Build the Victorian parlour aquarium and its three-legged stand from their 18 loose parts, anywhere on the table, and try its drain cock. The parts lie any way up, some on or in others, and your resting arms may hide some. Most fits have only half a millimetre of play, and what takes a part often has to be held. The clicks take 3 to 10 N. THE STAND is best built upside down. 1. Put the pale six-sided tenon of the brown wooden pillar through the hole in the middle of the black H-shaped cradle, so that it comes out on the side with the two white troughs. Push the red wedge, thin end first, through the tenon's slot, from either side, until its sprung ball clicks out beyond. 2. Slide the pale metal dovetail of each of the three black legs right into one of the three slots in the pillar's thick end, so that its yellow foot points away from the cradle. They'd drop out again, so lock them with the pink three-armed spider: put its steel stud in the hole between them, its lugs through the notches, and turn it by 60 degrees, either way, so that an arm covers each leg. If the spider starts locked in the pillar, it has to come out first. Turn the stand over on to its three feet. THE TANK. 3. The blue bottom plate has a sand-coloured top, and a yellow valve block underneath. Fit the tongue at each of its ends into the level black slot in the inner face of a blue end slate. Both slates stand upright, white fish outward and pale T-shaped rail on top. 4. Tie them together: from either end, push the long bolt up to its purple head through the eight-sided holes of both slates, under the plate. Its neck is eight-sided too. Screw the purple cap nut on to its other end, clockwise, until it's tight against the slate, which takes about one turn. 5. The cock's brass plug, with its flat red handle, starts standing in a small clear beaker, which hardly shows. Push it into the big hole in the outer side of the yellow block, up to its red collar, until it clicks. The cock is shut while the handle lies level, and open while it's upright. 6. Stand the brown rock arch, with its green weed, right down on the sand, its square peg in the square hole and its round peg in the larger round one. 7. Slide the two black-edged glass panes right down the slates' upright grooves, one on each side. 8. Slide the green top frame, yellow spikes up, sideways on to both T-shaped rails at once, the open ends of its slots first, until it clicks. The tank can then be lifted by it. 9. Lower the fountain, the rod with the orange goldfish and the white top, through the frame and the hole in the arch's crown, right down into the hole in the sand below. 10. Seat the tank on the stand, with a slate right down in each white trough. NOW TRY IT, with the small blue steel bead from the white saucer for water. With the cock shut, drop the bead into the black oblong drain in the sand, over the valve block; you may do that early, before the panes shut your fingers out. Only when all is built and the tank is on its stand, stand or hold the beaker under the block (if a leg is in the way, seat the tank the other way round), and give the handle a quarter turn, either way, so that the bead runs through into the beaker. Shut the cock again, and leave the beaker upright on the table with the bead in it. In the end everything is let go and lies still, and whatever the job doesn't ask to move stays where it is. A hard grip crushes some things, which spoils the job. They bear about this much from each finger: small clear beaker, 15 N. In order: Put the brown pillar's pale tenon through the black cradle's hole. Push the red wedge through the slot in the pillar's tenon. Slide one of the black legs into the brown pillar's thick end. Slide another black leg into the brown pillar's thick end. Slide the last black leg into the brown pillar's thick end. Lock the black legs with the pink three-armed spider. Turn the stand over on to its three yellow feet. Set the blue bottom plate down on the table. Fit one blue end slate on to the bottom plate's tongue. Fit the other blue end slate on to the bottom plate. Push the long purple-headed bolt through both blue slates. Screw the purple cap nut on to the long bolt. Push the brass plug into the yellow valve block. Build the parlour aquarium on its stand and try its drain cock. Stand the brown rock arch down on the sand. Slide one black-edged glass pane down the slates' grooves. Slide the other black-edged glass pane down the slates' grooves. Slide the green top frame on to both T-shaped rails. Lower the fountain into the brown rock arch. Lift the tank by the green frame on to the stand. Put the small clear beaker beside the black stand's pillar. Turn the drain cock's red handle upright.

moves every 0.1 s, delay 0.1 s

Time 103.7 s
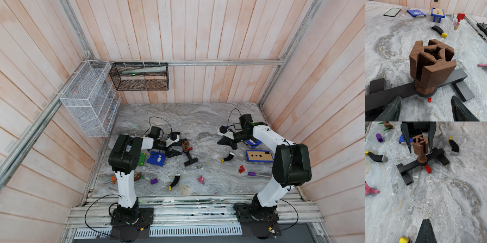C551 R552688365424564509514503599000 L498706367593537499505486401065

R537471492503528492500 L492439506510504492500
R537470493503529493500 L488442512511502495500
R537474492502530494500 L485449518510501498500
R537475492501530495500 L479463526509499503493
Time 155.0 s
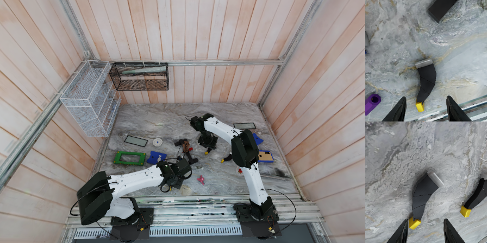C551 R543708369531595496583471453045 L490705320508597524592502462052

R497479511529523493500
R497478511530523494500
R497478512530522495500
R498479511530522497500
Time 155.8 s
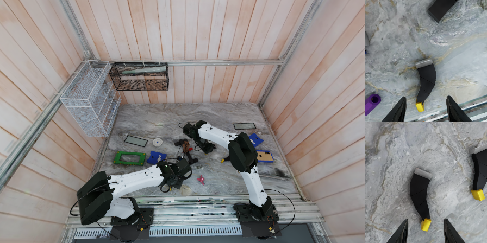C551 R541708368542590514554487417045 L490705320508597524592502462052

R505488516515504499500
R504488515514502499500
R505488515513501499500
R505487515513501499500
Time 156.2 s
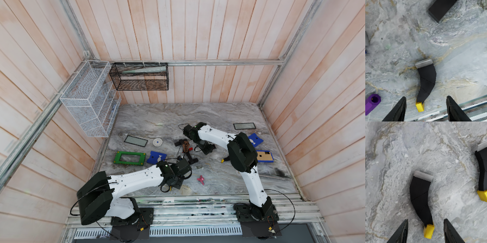C551 R542711368543589516552490415045 L490705320508597524592502462052

R504483515512501499500
R503480515512501500500
R504479515511501499500
R504479514511501499500
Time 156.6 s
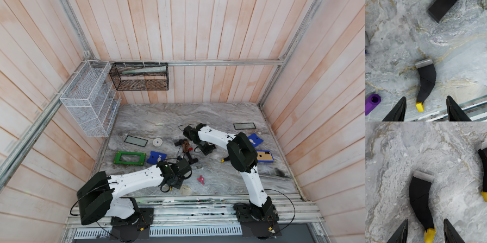C551 R541712368543589517552491415045 L490705320508597524592502462052

R504479514511501499500
R504479514511500499500
R504479514511500499500
R504479513511500499500
R505479513511500499500
R505479513510500498500
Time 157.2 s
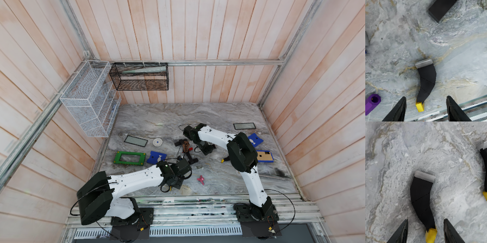C551 R541712369542589517552492415045 L490705320508597524592502462052

R504479513510500498500
R504479513510500498500
R504479513510500498500
R500500500500500500500
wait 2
R502498502
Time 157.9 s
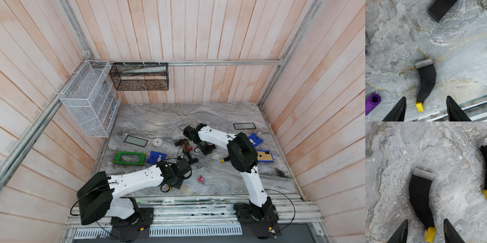C551 R541713368541590515551491415045 L490705320508597524592502462052

R503497503502500498500
R503497504502500498500
R504493506505500497500
R505489509507500497500
R507485512509500496500
R508481514511500495500
R509477517513500495500
R509474518514500495500
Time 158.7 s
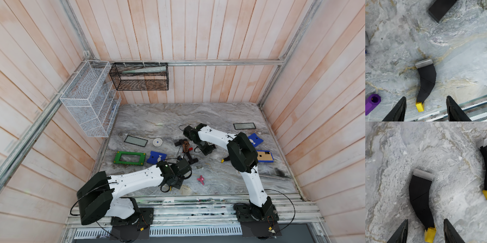C551 R541712368542589517552492415045 L490705320508597524592502462052

R507475516513500496500
R505476515512500498500
R504477513511500499500
R503478512510500499500
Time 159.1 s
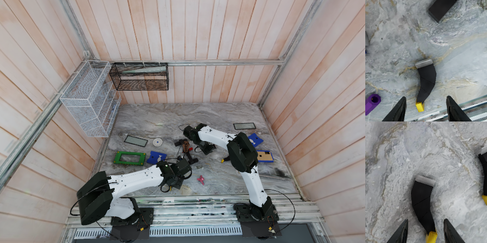C551 R542711370544588519552492415045 L490705320508597524592502462052

R503478512510500499500
R503479512510500499500
R503479512510500499500
R503479512510500499500
R503479512509500499500
R503479512509500499500
R502481510509500500500
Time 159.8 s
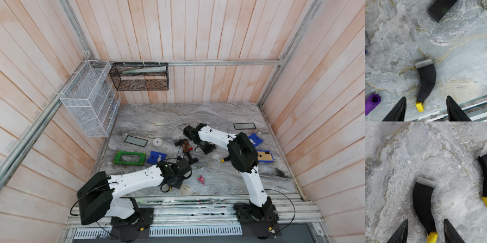C551 R543710370545587521552494415045 L490705320508597524592502462052

R502484509508501500500
R502485509507501500500
R503486508507501499500
R502487508507500499500
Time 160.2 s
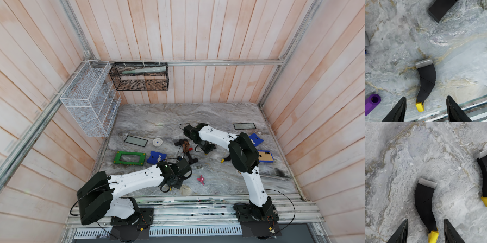C551 R543709371544587522552495415045 L490705320508597524592502462052

R502487508506500499500
R502487508506500499500
R502487508506500499500
R502487508506500499500
R502487508506500499500
R502487508506500499500
R502488507506500500500
R501490506505500500500
R500494504503501501500
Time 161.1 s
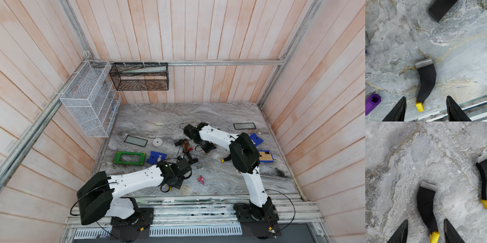C551 R543706372545586526552498415045 L490705320508597524592502462052

R500498502
hold
hold
hold
